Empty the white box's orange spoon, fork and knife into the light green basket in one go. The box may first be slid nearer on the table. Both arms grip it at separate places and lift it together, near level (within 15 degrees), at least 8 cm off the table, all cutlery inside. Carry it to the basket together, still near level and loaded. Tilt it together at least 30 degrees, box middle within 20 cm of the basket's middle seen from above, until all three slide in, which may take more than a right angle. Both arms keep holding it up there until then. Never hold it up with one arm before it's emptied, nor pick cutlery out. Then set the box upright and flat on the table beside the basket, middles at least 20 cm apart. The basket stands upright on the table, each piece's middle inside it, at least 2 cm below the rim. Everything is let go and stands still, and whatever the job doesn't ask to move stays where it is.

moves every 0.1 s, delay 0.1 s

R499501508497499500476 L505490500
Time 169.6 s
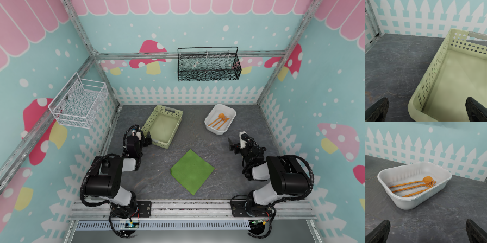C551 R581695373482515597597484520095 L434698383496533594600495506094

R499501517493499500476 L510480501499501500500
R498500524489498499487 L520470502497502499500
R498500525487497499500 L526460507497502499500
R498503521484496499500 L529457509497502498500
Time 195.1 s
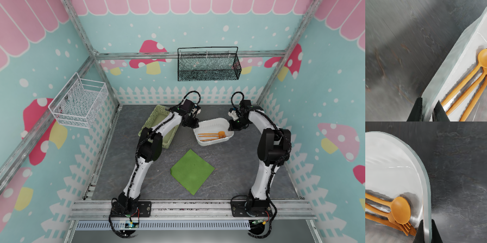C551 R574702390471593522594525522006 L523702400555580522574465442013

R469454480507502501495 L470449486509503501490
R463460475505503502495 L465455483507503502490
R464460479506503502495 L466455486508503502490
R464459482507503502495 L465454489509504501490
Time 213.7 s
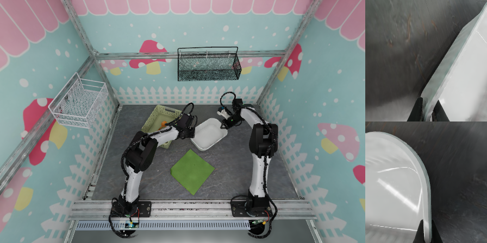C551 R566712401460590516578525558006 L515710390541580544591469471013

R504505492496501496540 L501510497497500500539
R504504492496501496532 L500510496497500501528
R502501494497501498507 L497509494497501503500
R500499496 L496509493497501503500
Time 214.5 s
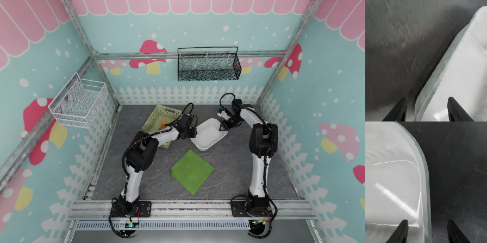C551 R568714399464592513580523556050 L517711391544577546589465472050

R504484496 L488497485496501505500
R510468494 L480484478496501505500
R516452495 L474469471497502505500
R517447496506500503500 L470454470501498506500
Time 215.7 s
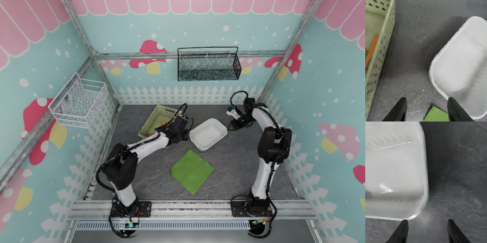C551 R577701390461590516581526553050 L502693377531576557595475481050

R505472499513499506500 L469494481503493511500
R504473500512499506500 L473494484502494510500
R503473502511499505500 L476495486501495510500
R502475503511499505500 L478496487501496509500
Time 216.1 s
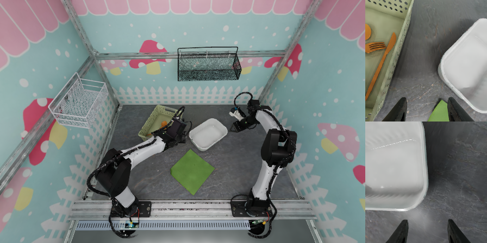C551 R580700388458589520581526553050 L497691374524575562597480486050

R502476502510499505500 L478498486501497509500
R502476501510498505500 L478498486501497509500
R503475502510498504500 L480496487501497508500
R502475502510499504500 L482495489501497508500
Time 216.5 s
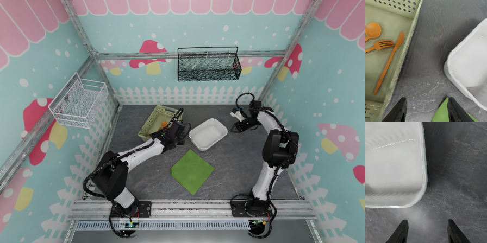C551 R581700387457588522580526553050 L493691372521574564598483488050

R500475502509499504500 L485496490500498507500
R499476503509499504500 L486497491500498507500
R499476504509498503500 L487499491499499507500
R499477504508499503500 L488499491499499507500
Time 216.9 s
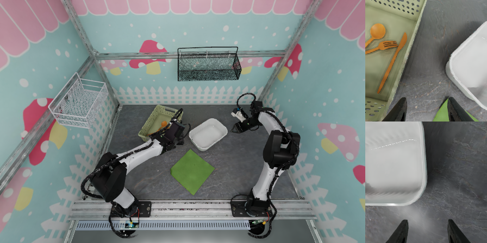C551 R581699387456587523580526554050 L492690371519574565598484490050

R500477504508499503500 L488498491499499507500
R500477504508499503500 L488498491499499507500
R499477504508499503500 L488498491499500507500
R499477504508499503500 L488498491499500507500
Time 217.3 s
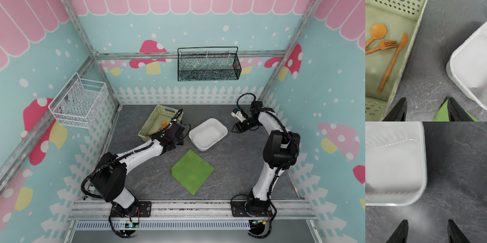C551 R581699387456587523580526554050 L492690371519574565598484490050

R500477504508499503500 L488498491499500506500
R500477504508499503500 L488498491499500506500
R500477504508499503500 L488498491499500506500
R499477504508499503500 L489497492499500506500
R500477504508499503500 L489497492499500506500
R499479503507499503500 L490498493499500506500
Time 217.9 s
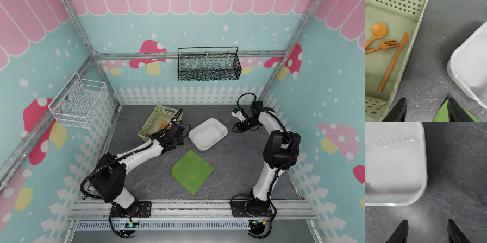C551 R581698387456587524580526554050 L492690371518574565598484490050

R499483503506499503500 L490500493499500506500
R499486503505499502500 L491501493499500506500
R499486503505499502500 L491501493499500506500
R500486503505499502500 L491501494499500506500
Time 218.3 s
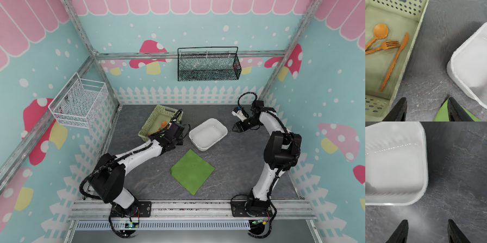C551 R581697387456586525580525554050 L491690371518573565598485490050

R500486503505499502500 L491500494499500506500
R499486503505499502500 L492500494499500506500
R499486503505499502500 L492500494498500506500
R499486503505499502500 L492500494498500506500
R499486503505499502500 L492500494499500505500
R499486503505499502500 L493499494499500505500
R499486503505499502500 L493499495499500505500
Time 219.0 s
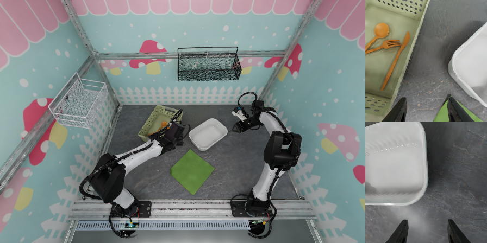C551 R581697387455586525580525555050 L491690370517574565598485491050

R500487502505499502500 L493499495499500505500
R500490502504500501500 L493499495499500505500
R500494502 L493499495499500505500
L493499495499500505500
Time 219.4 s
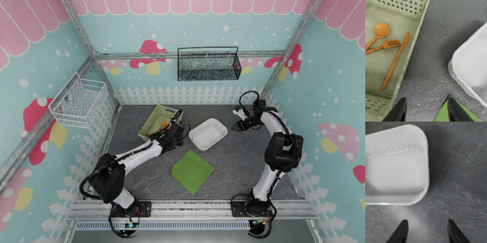C551 R581694388454584529579524556050 L491690370517574565599486491050

L494498495499500504500
L496497497500501503500
L497497499
L499498500
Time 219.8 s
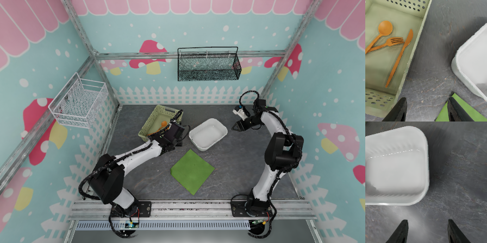C551 R581693388454584529579524556050 L489690369515575564599488491050

hold
hold
hold
hold
hold
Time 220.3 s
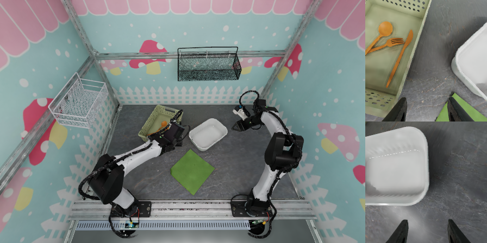C551 R581693388454584529579524556050 L489690369515575564599489490050

hold
hold
hold
hold
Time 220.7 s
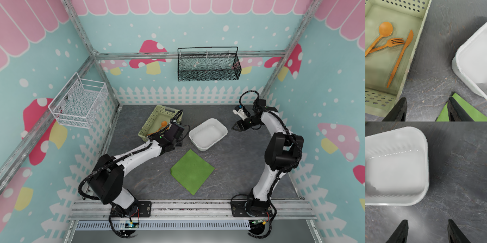C551 R581693388454584529579524556050 L489690369514575564599490490050

hold
hold
hold
hold
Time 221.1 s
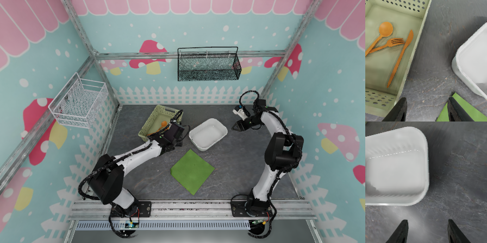C551 R581693388454584529579524556050 L489690369514575564599490490050

done
